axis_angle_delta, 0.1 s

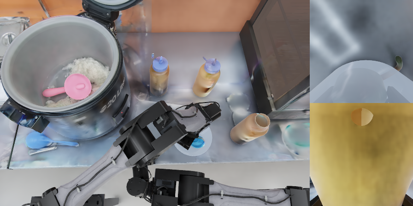R 224 115 62, 99 11 -6, 11 -99 0, 92. L 251 -83 23, -1 0 -100, 81 -58 0, 70. Camera 36 70 885, 40 -3 -92, -3 -100 2

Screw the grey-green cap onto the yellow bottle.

right position: 0.0 0.1 0.0; rotation: -0.09 0.07 0.99 0.6; gripper: 5.2
left gripper: 2.9
